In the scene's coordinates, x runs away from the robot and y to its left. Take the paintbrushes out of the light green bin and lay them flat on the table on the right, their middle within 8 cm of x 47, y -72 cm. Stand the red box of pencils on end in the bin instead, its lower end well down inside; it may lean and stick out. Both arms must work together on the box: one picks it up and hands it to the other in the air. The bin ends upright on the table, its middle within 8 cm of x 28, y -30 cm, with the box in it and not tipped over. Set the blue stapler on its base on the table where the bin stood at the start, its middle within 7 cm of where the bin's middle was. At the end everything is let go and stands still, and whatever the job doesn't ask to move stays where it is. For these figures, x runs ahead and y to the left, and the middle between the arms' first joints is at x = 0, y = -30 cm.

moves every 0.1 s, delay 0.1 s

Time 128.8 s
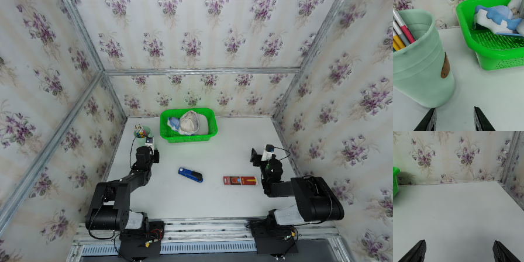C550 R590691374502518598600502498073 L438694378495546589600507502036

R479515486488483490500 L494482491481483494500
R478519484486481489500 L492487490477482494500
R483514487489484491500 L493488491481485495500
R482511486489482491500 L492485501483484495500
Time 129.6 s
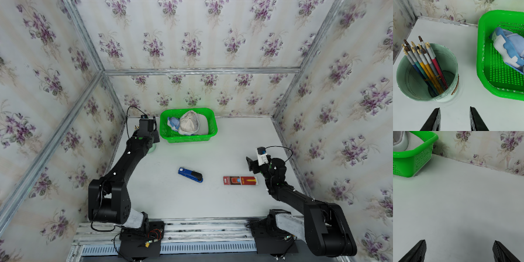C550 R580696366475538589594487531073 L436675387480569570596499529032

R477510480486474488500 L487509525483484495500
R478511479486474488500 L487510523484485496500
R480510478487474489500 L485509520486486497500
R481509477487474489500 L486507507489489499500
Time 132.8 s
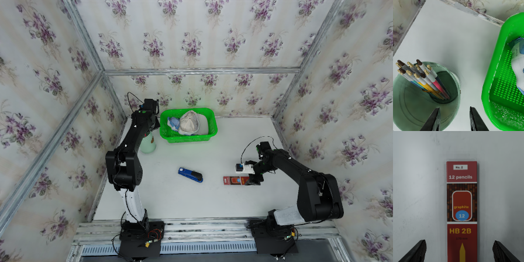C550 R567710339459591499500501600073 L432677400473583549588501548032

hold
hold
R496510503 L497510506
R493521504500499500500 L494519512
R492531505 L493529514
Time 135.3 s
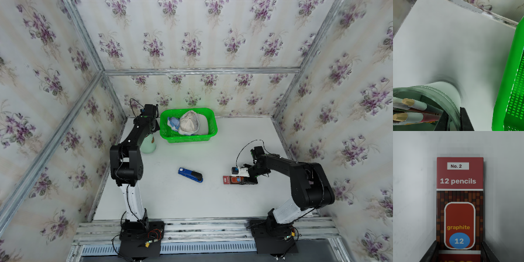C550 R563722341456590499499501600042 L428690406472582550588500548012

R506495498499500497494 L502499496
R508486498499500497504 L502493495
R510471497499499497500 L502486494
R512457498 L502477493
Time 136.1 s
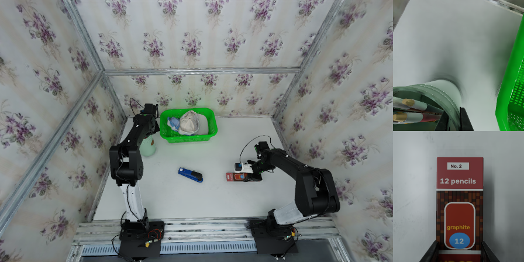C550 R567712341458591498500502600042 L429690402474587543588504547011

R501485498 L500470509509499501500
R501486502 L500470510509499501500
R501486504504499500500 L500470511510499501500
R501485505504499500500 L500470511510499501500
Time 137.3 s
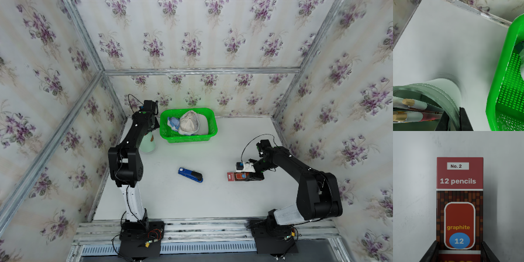C550 R567707340459591498498502600042 L429683404473583548588501548010

L499503499
L499503499
L499503499
L499503499
L499503499
L500503499
L500503499
L501503499
L500503499
R500498502501501501500 L507499490499503500500
R499495503 L514496481499506500500
R499491505501502502500 L521492471499509500500
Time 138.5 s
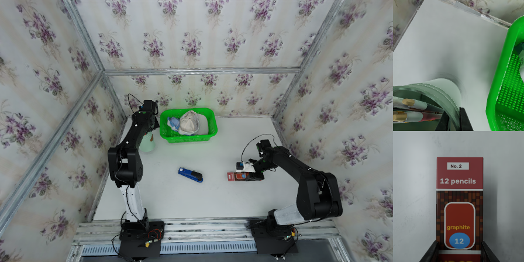C550 R567707340459591498498502600042 L429683403473583548588501548010

R498487506502502503500 L527486467501512500500
R497483505502502504500 L530483467501513500500
R496481503501502506500 L530485468501514499500
R494478503500503507500 L530489469499514499500
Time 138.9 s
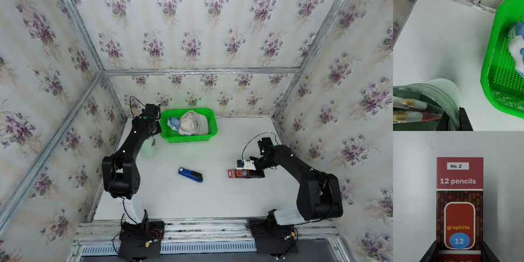C550 R568704343458591502499498600042 L436677392476582551591501541010

R493476503500503508500 L531494467498515499500
R491474503500503509500 L533497466497515500500
R490473503501504509500 L534498465496516500500
R490473504501504510500 L536498468496516500500
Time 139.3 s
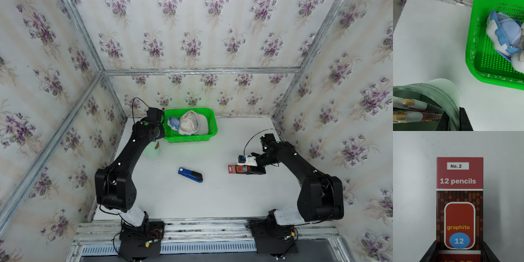C550 R567698346455589506502495600042 L446672383483581556596500529010

R489473505501504510500 L537499470496516500500
R489473506501504511500 L540502472496517500500
R488473506501505511500 L542505473496517500500
R487473507501505512500 L543507476495518500500
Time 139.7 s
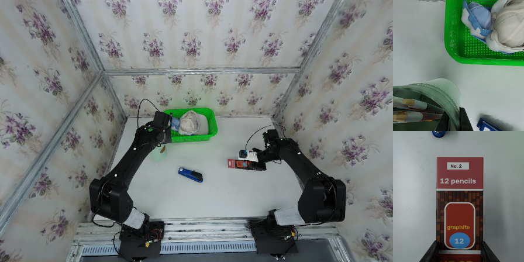C550 R565691349450586511506491599042 L458668374491581558599500514010

R486473508501505512500 L543507479496518500500
R486473509502505512500 L544507483496518500500
R486474509502505512500 L545508485496518500500
R485475509502505512500 L546508486497518501500
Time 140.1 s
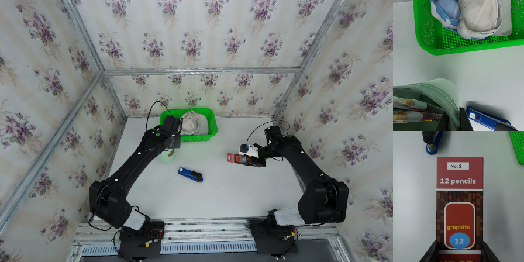C550 R563684352444582515512490599042 L471668369501581558600500497010

R484474511503505513500 L546508488497518501500
R483474513504505513500 L548508490497518501500
R483474514504505513500 L549507493497518500500
R483475514505505512500 L550506495498518500500
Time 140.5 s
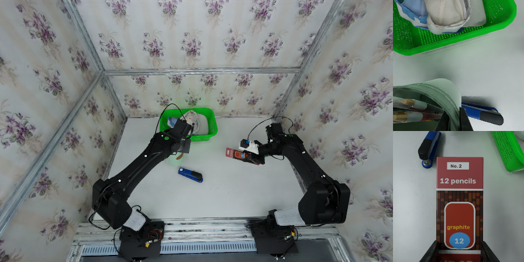C550 R561679355439577520519490598042 L485669364510582556598501481010

R483476513505504512500 L551505494498518500500
R482477512505503512500 L551504494498519500500
R483478512505503512500 L552504494499519499500
R483478513505503511500 L552505494499519499500
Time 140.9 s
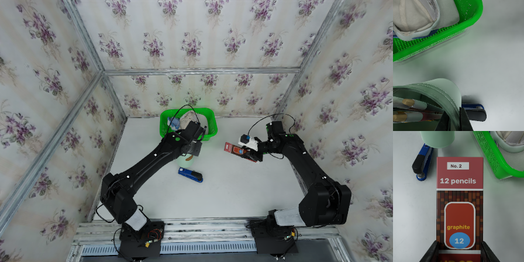C550 R558675358435572525525490596042 L499669362519583553594501465010

R482478513506503511500 L552505493499519500500
R482478513506503511500 L554507494499519500500
R482478513506503511500 L553509493499518499500
R483480512506503511500 L548519492498516499500
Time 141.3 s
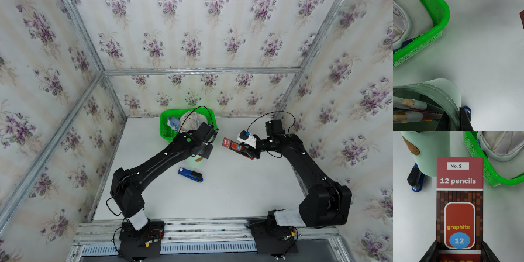C550 R555671362432567530531489594042 L513670359527583549587502450010

R483481512506503511500 L544527492498513499500
R482483512505502511500 L537536494499510499500
R482485511505502511500 L532543495499507499500
R482486511504502511500 L524548496499505500500
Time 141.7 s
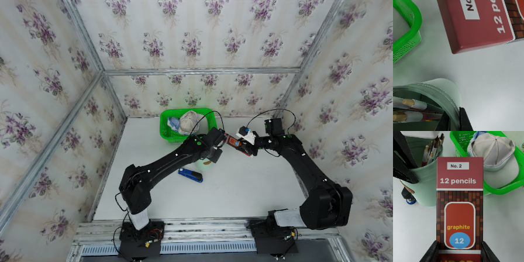C550 R551667366429561536537487592042 L525677357533582546581501441010

R483487511504503511500 L519549498498503500500
R482486511505503512500 L514541500
R481482513507503512500 L507539500
R481479514509503512500 L503534499497501502500
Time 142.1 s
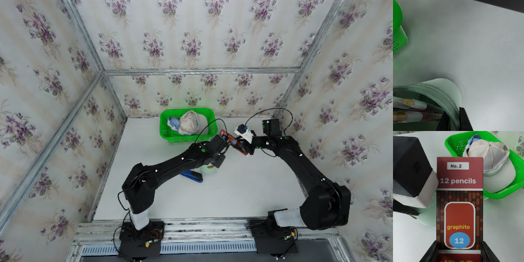C550 R549667368428557539542491590042 L529684356535581546579501439010

R481480513508503511500 L504525500498501501500
R482483513507503511500 L506515501499501500518
R483484513507504510500 L506512502499501500518
R485486514507504510500 L504513500498501501511
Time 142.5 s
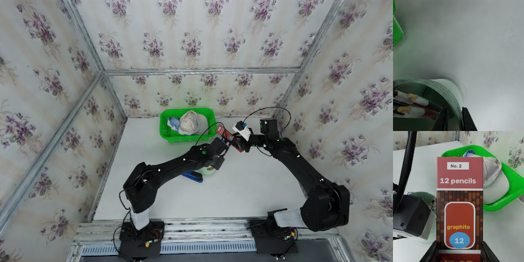C550 R544663371425549544546491589042 L528688356534582546579501439021

R485487515507505509500 L503515498497501502500
R486487516507506509500 L500504495496501502500
R485488516507506509500 L498490493497501502500
R487490516506506509500 L495471492497501501500
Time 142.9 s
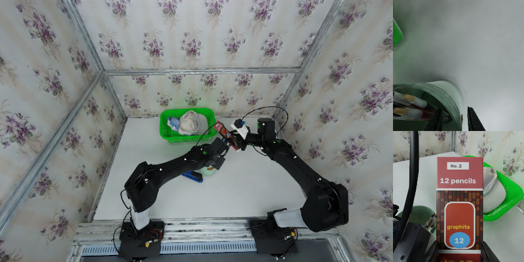C550 R539660374423541549550492586042 L529689356533582546579502439027

R488492515505505508500 L494456492
R489493515505505507500 L492449490498501498500
R492496512504504505500 L491462489
R490499511504503505500 L487463496497501496520
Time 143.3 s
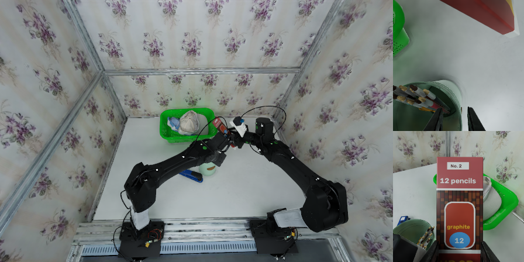C550 R537658376423536553554493584042 L529679356534582546579501439027

R490500511504503506500 L485462504497501493520
R489500512504504506500 L483461509496501491511
R488499513504504507500 L481458516497502488500
R486496514505505507500 L483456517498503485500
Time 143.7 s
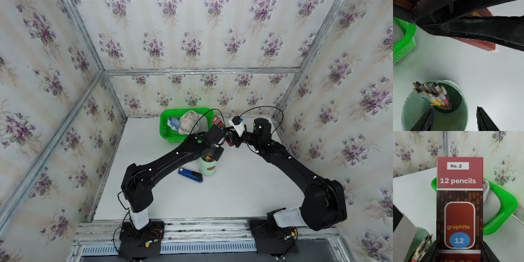C550 R535658378423532555557494582042 L525671360538581545580495441047

R486495516505506508500 L484457518498504484500
R485494517506506509500 L485458518497505484500
R486494517506507509500 L487457518498505483500
R486494517506507510500 L488458518497506483500
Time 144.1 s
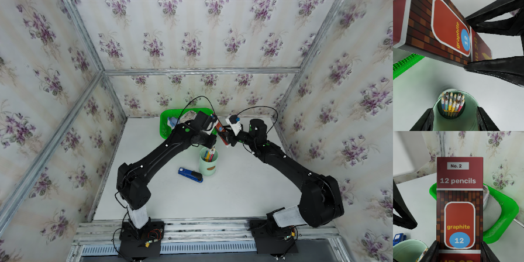C550 R531657381424528558560497580042 L519660369548575545580483442047

R487492517506507510500 L489464518496506483500
R487491517506507510500 L490468519496506484500
R488491516506507510500 L490473519495506484500
R488491515507507510500 L491475519494507485500
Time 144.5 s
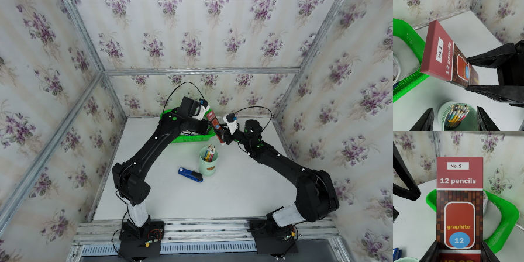C550 R527657384425522563564500577042 L514647378560565546576470442047

R490490513507506509500 L492474520494507484500
R492491511506505508500 L494473520495506484500
R495492508506504506500 L498483510495506488500
R497493507505503505500 L508493507494505490500
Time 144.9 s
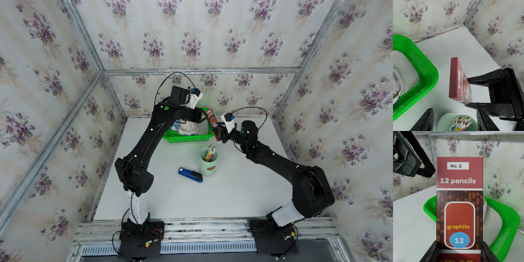C550 R524656387427517566567502574042 L509639389570556545570459442047

R497494505505503504500 L515501506494505492500
R497496504504502503500 L517503509495504493500
R497497504504502503500 L515503507496504494500
R497497503504501503500 L514501504498503495500
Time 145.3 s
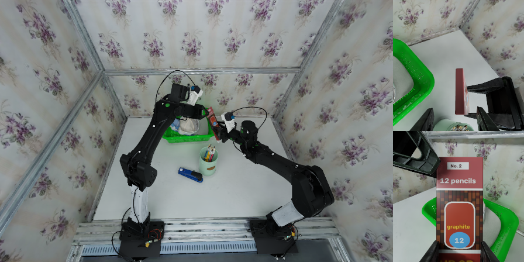C550 R524655388428515567568502573042 L512640393573554541567453443047

R498497503504501502500 L513498502499503496500
R499497501503501502500 L513496501500503496500
R500496501 L514498501500503496500
R500496500 L513501500500503497500
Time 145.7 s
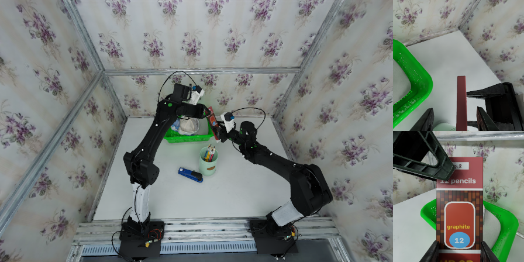C550 R523655388428512568569502572042 L514641395574553541566451443047

R500498500 L513502501500503497500
L512504502499503498500
L509504501499502498500
L507502500
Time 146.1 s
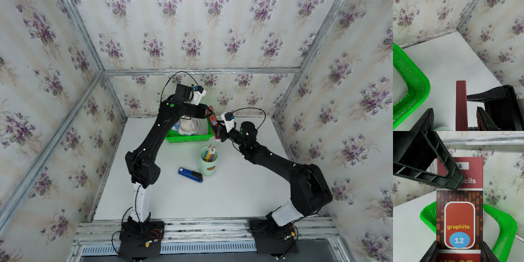C550 R523654388428510569569501572042 L516642395575552541565451442047

L505499499
L504499498
L504500498
L504500497
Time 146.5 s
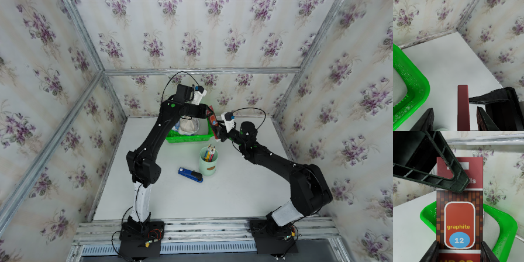C550 R523654388428510569569501572042 L517642396575552541565451442047

L504500497
L503501497
L502501498
L501501499
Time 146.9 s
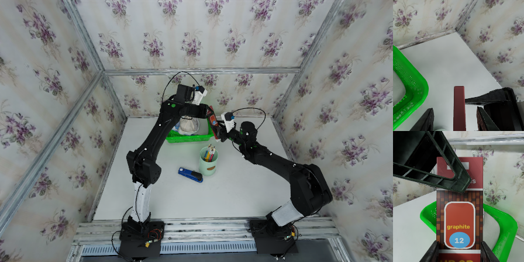C550 R523654388428510569569501572042 L518641396576551540564450442047

hold
hold
hold
hold
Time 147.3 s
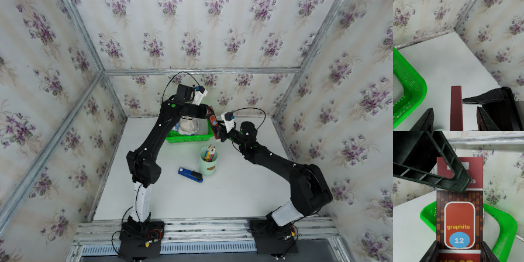C550 R523655388428511569569501572042 L518641395577551539563450441047

hold
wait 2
R500500500500500500490 L499501500499500501493
L499501500499500501493
L499500500500500500486
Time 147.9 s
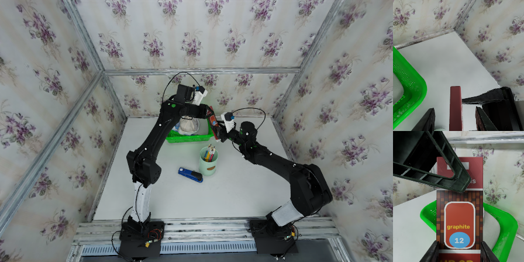C550 R523655388428511569569502572042 L518642395577551539563450442042

L499498499501500500486
L499496499501500500486
L500497499501500500486
L499496499501500500486
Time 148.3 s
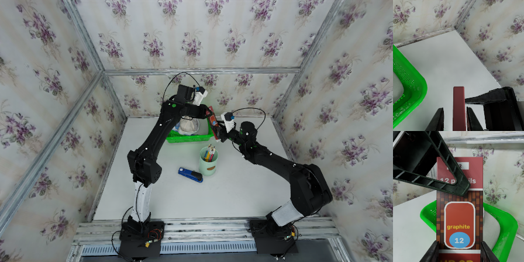C550 R523655388428511569569502572041 L518643395576552539564449442022

L499497499501500500488
L499497500501500500491
L499497500501499500494
L499497500501499500495
